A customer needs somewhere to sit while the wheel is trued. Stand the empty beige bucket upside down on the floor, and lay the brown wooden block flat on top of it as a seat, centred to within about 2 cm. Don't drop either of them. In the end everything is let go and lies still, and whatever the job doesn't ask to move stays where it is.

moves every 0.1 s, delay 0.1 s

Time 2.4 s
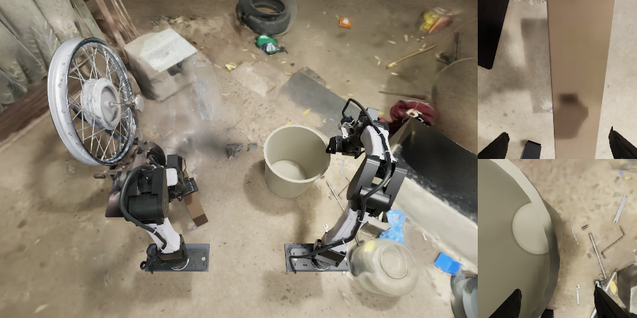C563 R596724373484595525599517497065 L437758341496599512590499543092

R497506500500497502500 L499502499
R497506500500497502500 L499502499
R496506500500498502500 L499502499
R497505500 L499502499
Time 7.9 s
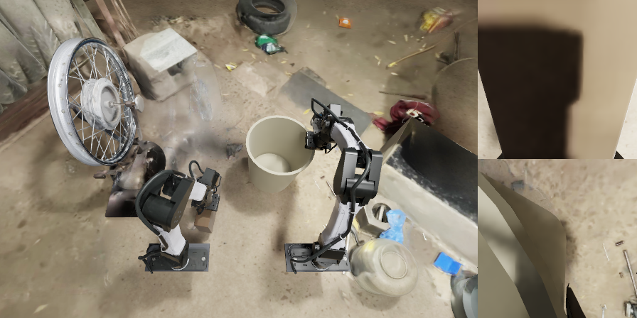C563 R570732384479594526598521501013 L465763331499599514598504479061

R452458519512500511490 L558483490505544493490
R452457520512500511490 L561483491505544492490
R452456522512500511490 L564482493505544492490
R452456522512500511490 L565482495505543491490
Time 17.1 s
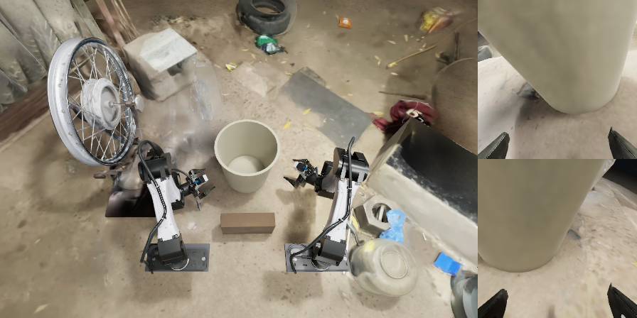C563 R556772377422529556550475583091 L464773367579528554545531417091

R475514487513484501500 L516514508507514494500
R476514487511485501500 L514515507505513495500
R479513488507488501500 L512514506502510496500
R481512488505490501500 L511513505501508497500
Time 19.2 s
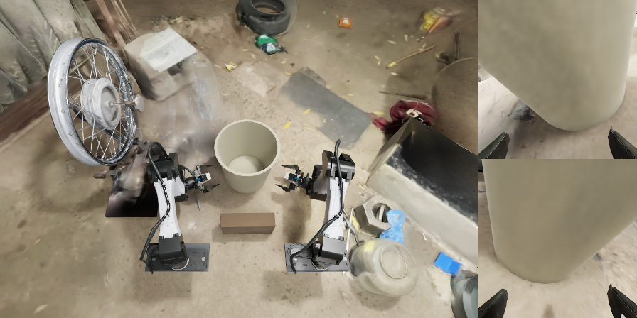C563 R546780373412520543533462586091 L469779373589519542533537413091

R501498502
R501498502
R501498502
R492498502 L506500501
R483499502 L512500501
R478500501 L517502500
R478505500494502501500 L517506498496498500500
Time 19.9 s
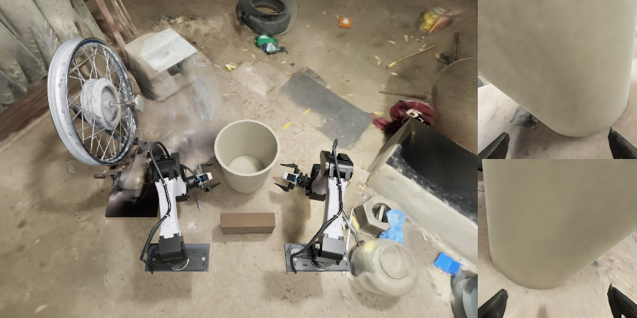C563 R543778374411518542531456584091 L472777374590517541532540414091

R483509499493504501500 L514508498495497500500
R485511498492504501500 L511508498494496500500
R488514496491504501500 L509508498495497500500
R490514496492503501500 L507507498495498500500
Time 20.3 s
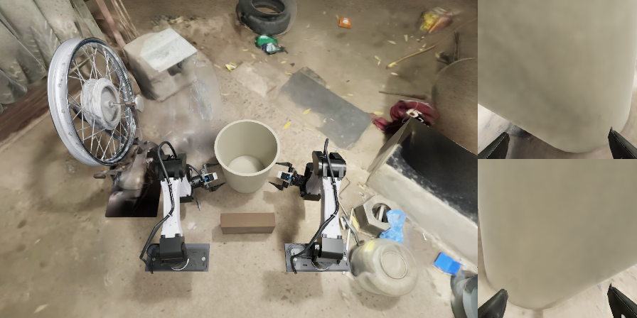C563 R537776375411518542531456584091 L478777374590517541531540414091

R495513497493503500500 L503507497496498500500
R498512497494503500500 L500506498497498501500
R500511497495503500500 L499506499497497501500
R500511497495502500500 L499506498497498501500
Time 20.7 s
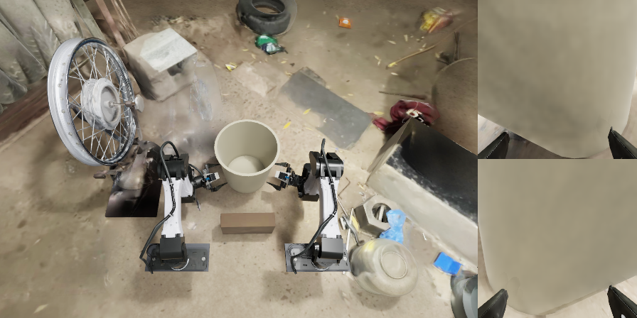C563 R535777375411518542531458585091 L479778374590517540532539413091

R500511497495502500500 L499506498497498501500
R500511497496502500500 L499505498
R500509497496502500500 L499505498
R500506499 L499504497
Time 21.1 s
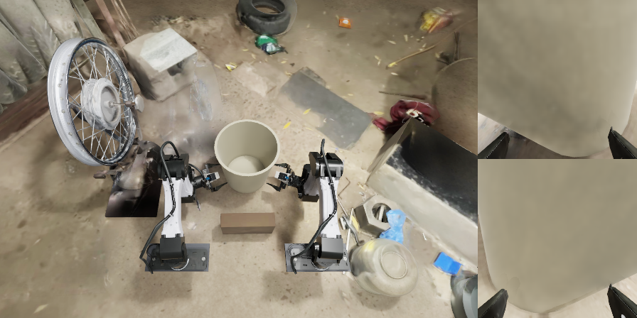C563 R535779374411520542532461586091 L479778375589518541532538413091

L500503497
L500502497
L500501498
L500501498
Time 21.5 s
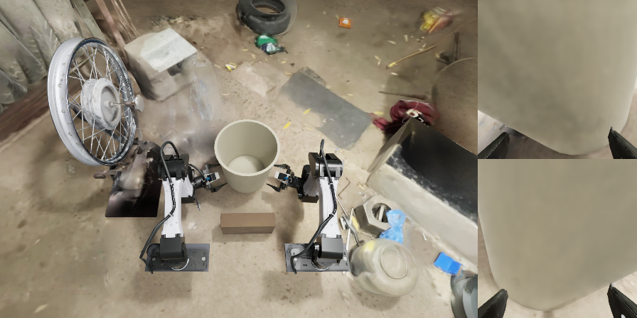C563 R535780374412520543533462586091 L479779374589519542533537413091

hold
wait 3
R494498498502498501500 L505498497501502499500
R489496496502496501500 L511497495502504499500
R479493486502489503500 L521493485503511497500
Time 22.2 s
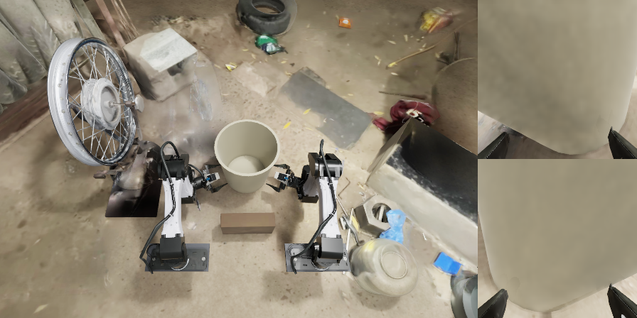C563 R534780374412520543533461586091 L479779374589519541533537413091

R470488477503482505500 L529488477504518495500
R460477474506475507500 L537477475507525492500
R451466472509468510500 L546467473509531490500
R452456478511468510500 L546459479511532490500
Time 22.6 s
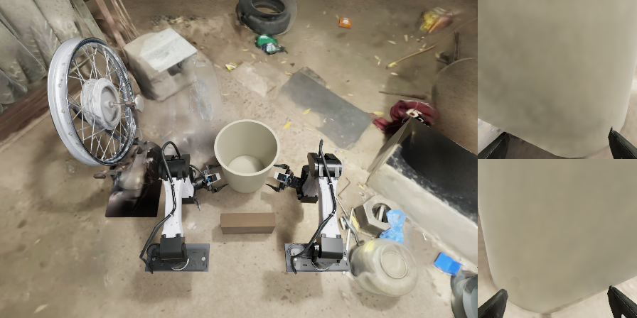C563 R534780374412520543533461586091 L480779373589519541533537413092

R452447482513468510500 L545451484514533490500
R453435482506469510500 L544441483507532490500
R455426481499469511500 L543431482500532489500
R455419478493470513500 L542421480494531488500
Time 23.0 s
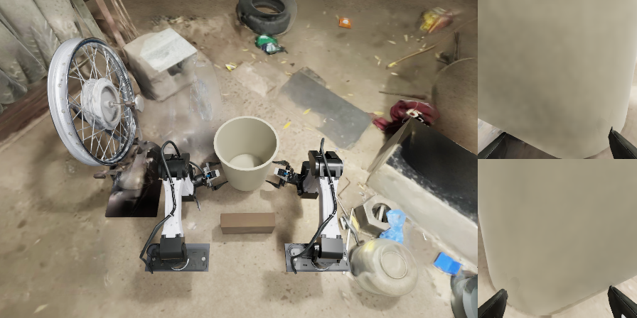C563 R534775378411521541533466588091 L480776376590518540534531411092

R455418473489470514500 L541418477491531487500
R456422468485471515500 L540419474488530485500
R457421467485472517500 L539418474489529484500
R457420468486474519500 L539417473488528482500
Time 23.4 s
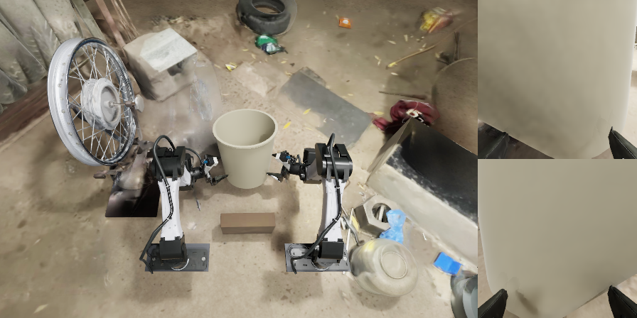C563 R534763379411529534533493594091 L480765378591523534534504406092

R458417471486475521500 L539416471488527481500
R459415476487477522500 L539417469486527480500
R459411481489479523500 L539419466484526479500
R460408487491482524500 L539420468486525478500
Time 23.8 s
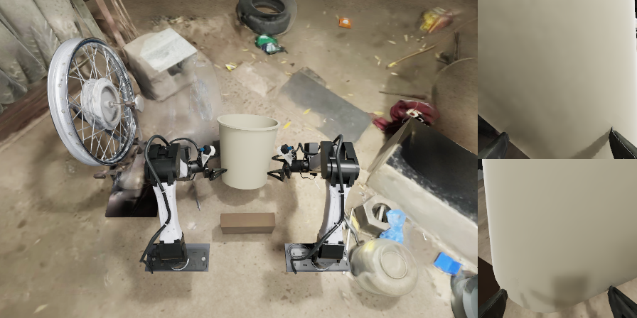C563 R533756373409536521533530590091 L480753378592526529535475410092

R460405491492484526500 L539420470484524477500
R460405494491485527500 L539421474483523477500
R461405496489486528500 L540418481485521476500
R460406499489488529500 L540414487486520476500
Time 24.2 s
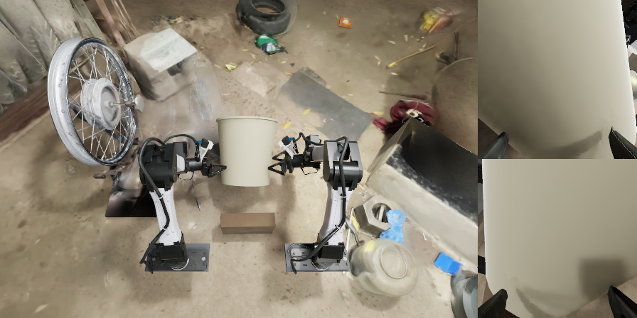C563 R533747373409539513534556575092 L480746374593528523535446424092

R460407501489490529500 L540411489484519476500
R461410502486492529500 L540412492485519475500
R461413503485493528500 L541412495487517475500
R461420504484494528500 L541414497487516475500
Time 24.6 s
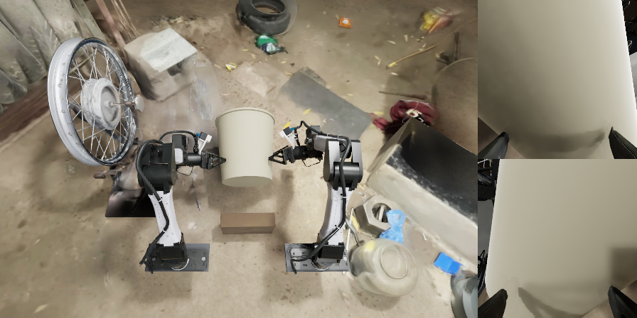C563 R533736376407536507534575557092 L480740375594530518535423447092

R461429504482496527500 L542414498486515475500
R460439502479497527500 L542417501486514476500
R460448498473497525500 L541420504486513478500
R460452497471497525500 L542424505485512478500
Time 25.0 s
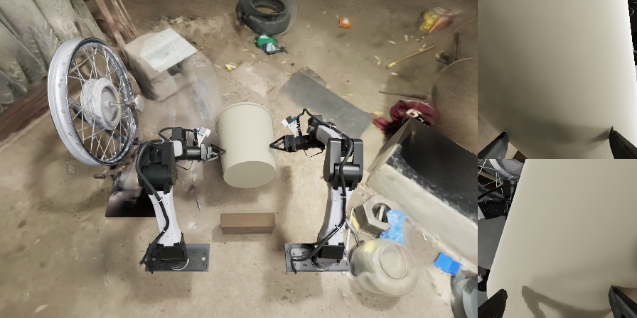C563 R533726381406534506533586539092 L480733378595529513532409474092

R459454500472498525500 L543429506486511478500
R458455501472499523500 L545435505482510478500
R458456501471499522500 L546441502478510477500
R457459500469499522500 L547446503477510478500
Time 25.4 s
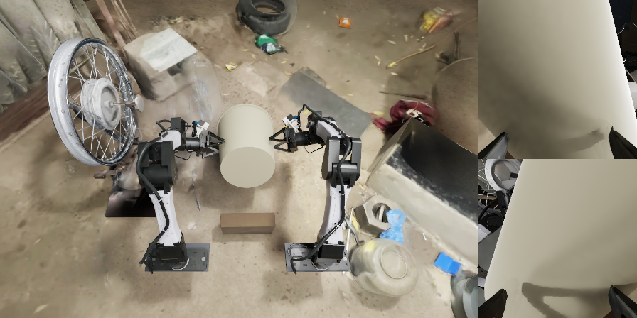C563 R533724385405532505533594510092 L480727383594532512533406498092

R456462501469499521500 L548449503476509478500
R454466500469499520500 L549454505477508478500
R453469500468498519500 L550456506477507478500
R451473500467497518500 L551459507475507479500
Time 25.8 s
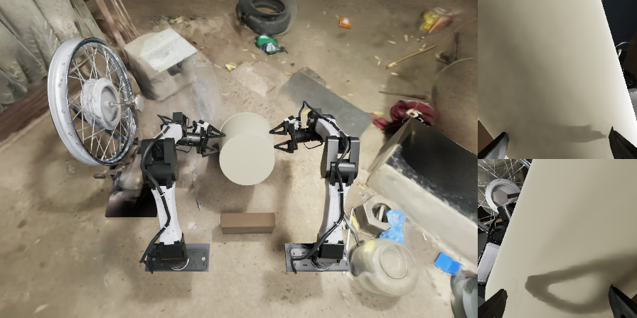C563 R533724389406533505532593480092 L480729388593536508532410528092

R450478500468497518500 L553463508475506479500
R448487501469497516500 L554471510476505480500
R447492501469497516500 L555476511475504480500
R446495500471497516500 L556478509477504480500
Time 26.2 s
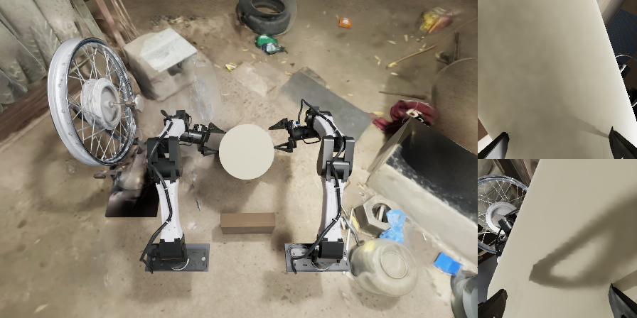C563 R533730394407537502531581450092 L480735392592540501532424556092

R444494499474497516500 L557477509480503480500
R444488494482497517500 L557472505488503479500
R444482491490496518500 L558466502496503478500
R444476486493495519500 L558460499500503477500
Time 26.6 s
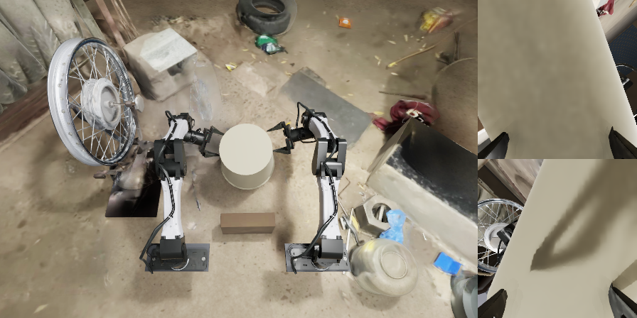C563 R533741398409542499531568434092 L479746395590544497533438571092

R444475481493494520500 L559459493498504476500
R444478478493493519500 L559461485496506478500
R443481475493492517500 L560465483496508481500
R444487473493491514500 L558471481496508483500
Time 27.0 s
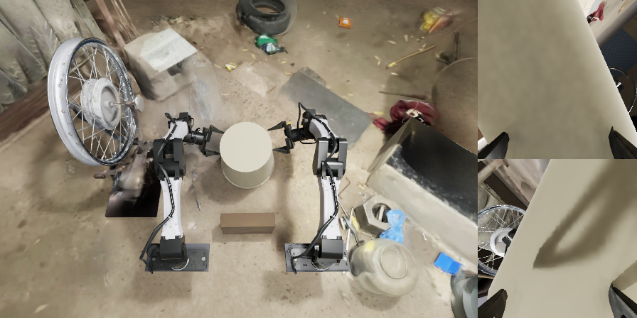C563 R534743401409540504527569433092 L479747398591542503528435570092

R445492471492491512500 L556478481497508486500
R449500472492491509500 L551486481496508489500
R454507472491492506500 L546493481494508492500
R465515474491493502500 L535501484495506496500
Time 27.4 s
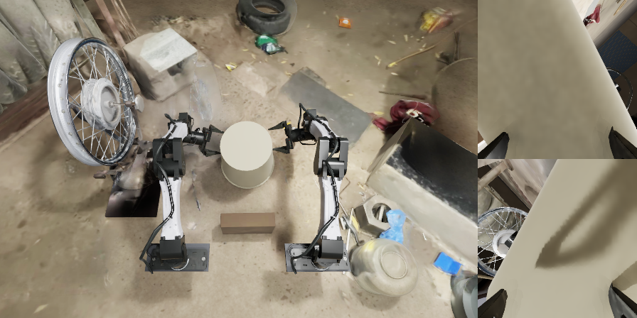C563 R534744402409540507526571434092 L479748399591541505526433570092

R476521476491495498500 L524508488496504500500
R500500500500500500500 L500500500500500500500
R500500500500500500500 L500500500500500500500
R500495502 L503497501
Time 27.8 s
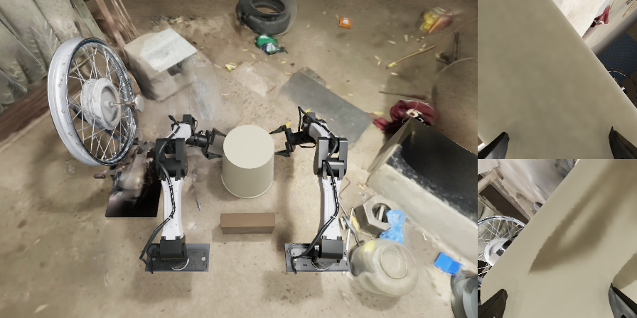C563 R535750400412546506530566431092 L482751396589545502530437572092

R499495502 L502497501
R512495498501500500500 L491497496501501500500
R524495493501499499500 L479497492502501501500
R534497482508496497500 L470500481509504503500
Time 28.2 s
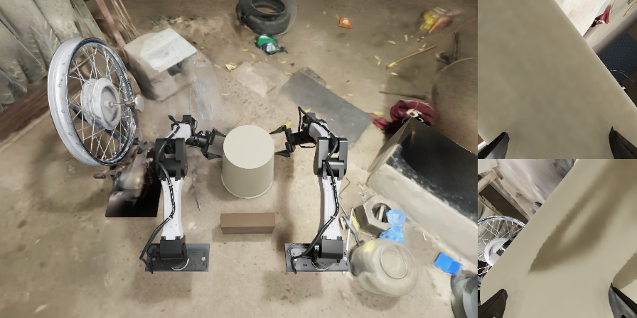C563 R536750398412547505530564430092 L481751395589545501530438572092

R542500475517493494500 L464502473516507505500
R539505460525487492500 L464501463526512508500
R532499453534481489500 L468492462537517510500
R523493456542476489500 L476489465544522510500
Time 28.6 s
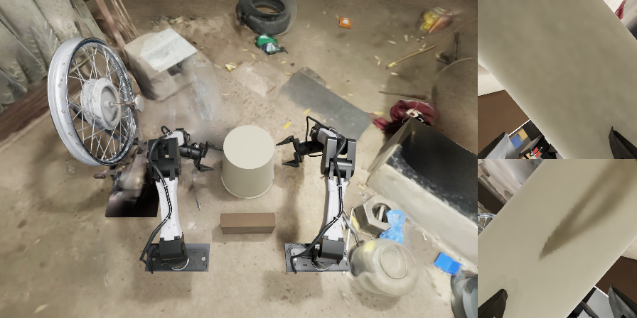C563 R546756386414550502537566435092 L472759380587549497538436567092

R518492459544473489500 L481491467546525510500
R514495460544472489500 L484497467545527510500
R513499460542471489500 L486500467543527510500
R510501460541470489500 L487500469543528510500
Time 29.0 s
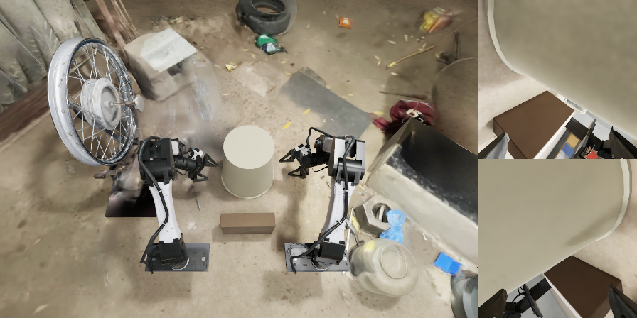C563 R549759370419558500556578473092 L468760365582557496555421528092

R510501462540469490500 L488500471542528510500
R508502463539469490500 L490500472541529510500
R507502464539468491500 L490501473539529510500
R506503463538467491500 L492503473538530509500
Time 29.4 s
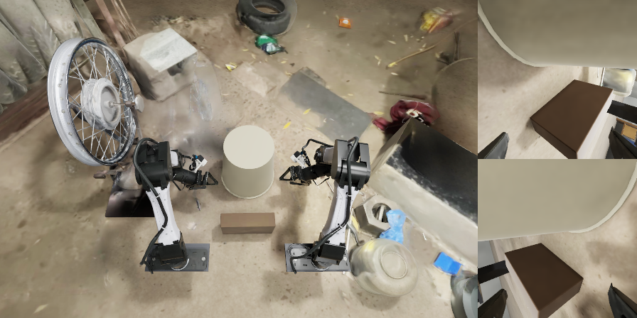C563 R550763356424566499564574518092 L467764351576564496563424483092

R504504463536466491500 L493504473538531509500
R502505463535466492500 L495505472537532509500
R501506463534465492500 L496506472535532508500
R500507463532466493500 L497506474533532508500
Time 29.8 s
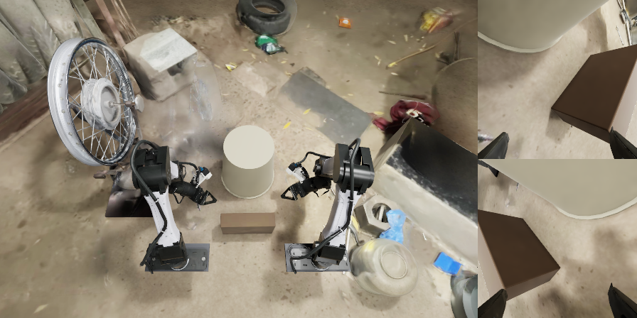C563 R551768343431572499558557559092 L466768339570571496557441442092

R497507464530466493500 L499507475531531507500
R496507466528467494500 L501507477529530507500
R495507468526469495500 L502508478527528506500
R495508471523471495500 L503508481525526505500
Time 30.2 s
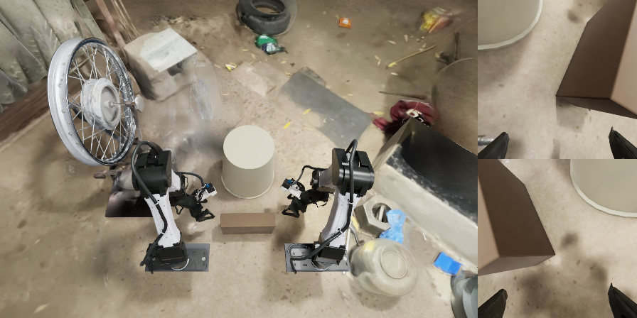C563 R550773330436577498537533587092 L466773327564577496538464415092

R495508472521473496500 L503508482522524505500
R495508475518476497500 L504508485519522504500
R495508476516478497500 L504509484516520503500
R493510477512482498500 L505511486513516502500
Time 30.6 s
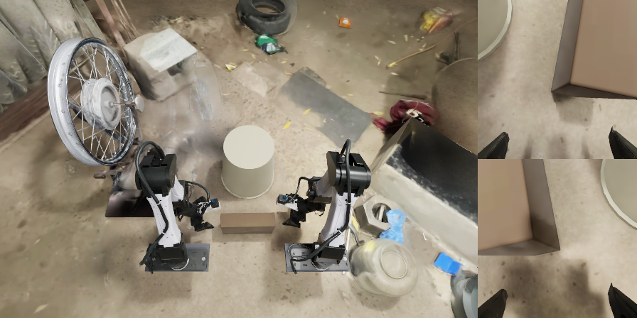C563 R548777323440580500515512598092 L468776319559580498517485403092

R493512475507485499500 L506512485509512501500
R493512477504489500500 L507511488507509501500
R494510482503492500500 L507510492505507500500
R496505487502494500500 L504506497503504500500
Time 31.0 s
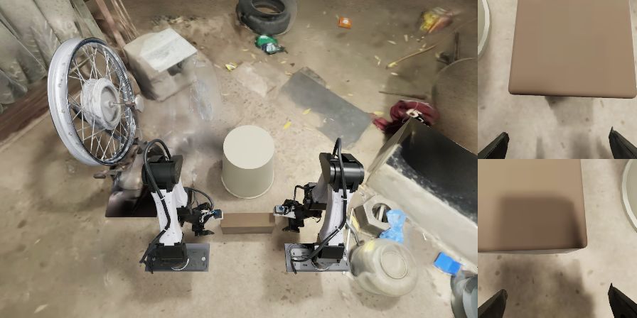C563 R546781318442581500502502600092 L470781315558582499504495400092

R498501490501496501500 L502502500
R499499492 L501499503
R499498493 L501499504
R499498493 L501499504
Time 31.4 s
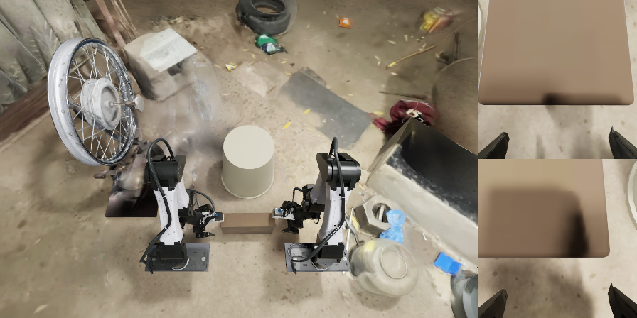C563 R545782317442581499499501600092 L470782313557582498502495400092

R499498493 L501499504
R499498495 L501499503
R499498498 L501499502
R499498500 L501499502
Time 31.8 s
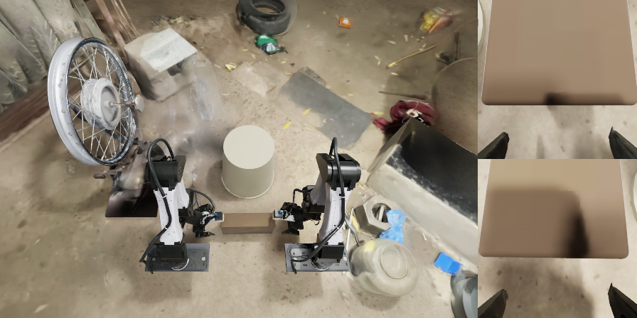C563 R545782316442581498498501600092 L470782314557582498502497400092

R499498501 L501499501
R499498501
R499498501
hold
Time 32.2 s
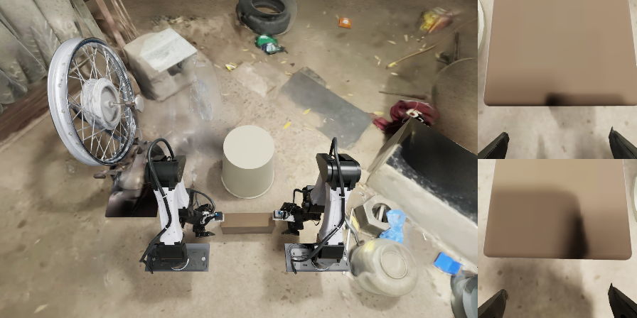C563 R545782315442581498497501600092 L470782314557582499502497400092

hold
hold
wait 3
R486488501500502512500 L515486501501499486500
R471476501500503526500 L530473502502499472500
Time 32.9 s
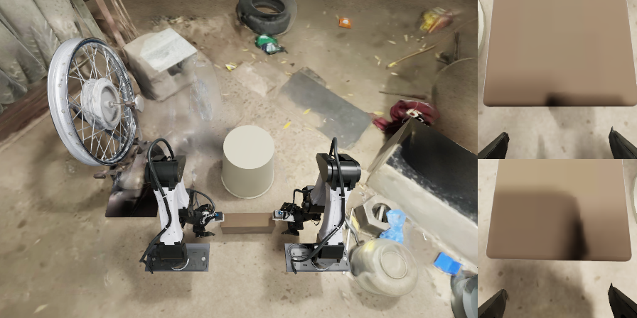C563 R544782315440580498497501600092 L471782314558581499502497400092

R466468500499502531500 L534466502501499467500
R467465499498502532500 L532464500500499467500
R477473499499501524500 L522472499499499475500
R484480499499501518500 L514479499499499482500
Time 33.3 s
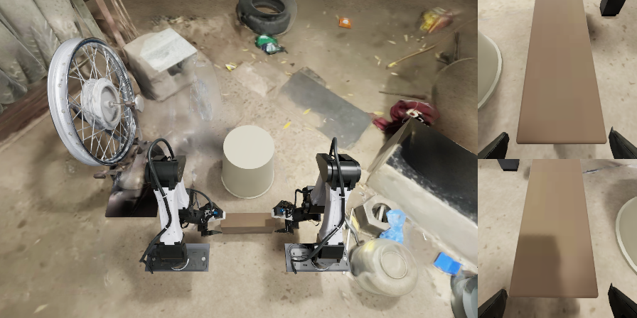C563 R536774316421562500499499600092 L480773315579562500501499400092

R491490499498501510500 L507489500499499490500
R496496498498500505500 L502495500499499495500
R499501498498500502460 L499500500499498498460
R500503498498500500460 L498502501499499500460
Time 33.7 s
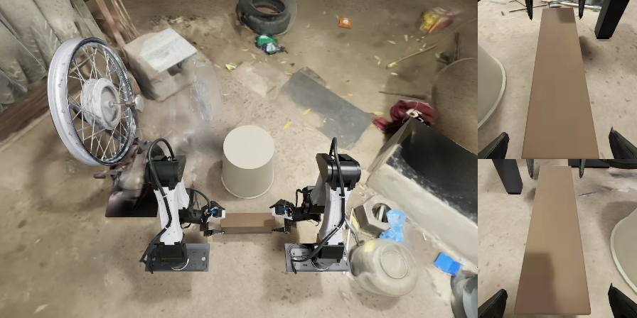C563 R533770316415553500499498600082 L483769315585553500501500400082

R501503498498500500460 L498502500498499500460
R501503499499500500460 L498502501498499500460
R501503499499500500460 L498502500498499500460
R501503499499500500460 L498502499498499500460
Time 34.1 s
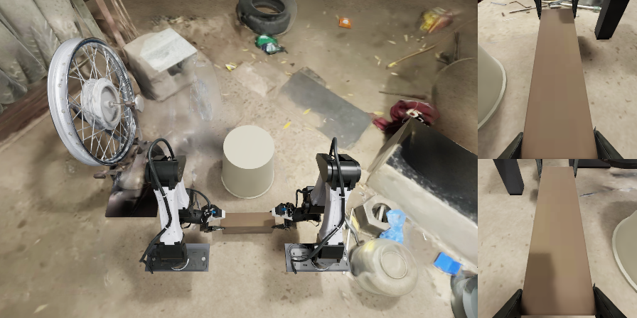C563 R533770315415553500499499600061 L483769315585553500501500400061

R501503499 L498502500
R501503499 L498502500
R500503499 L498502499
R500503499 L498502499
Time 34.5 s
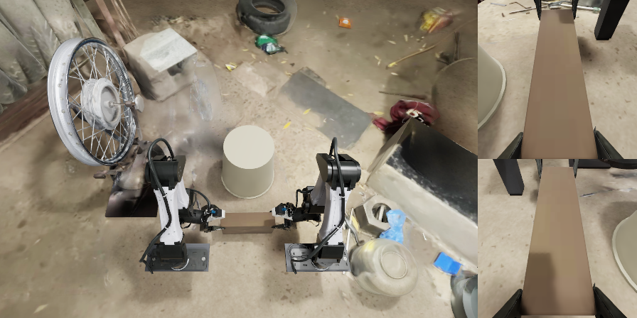C563 R533770315415553500499499600061 L483769315585552500500499400061

R501503499 L498502500
R501503499 L498502500
R501503499 L498502500
R501503500 L498502500
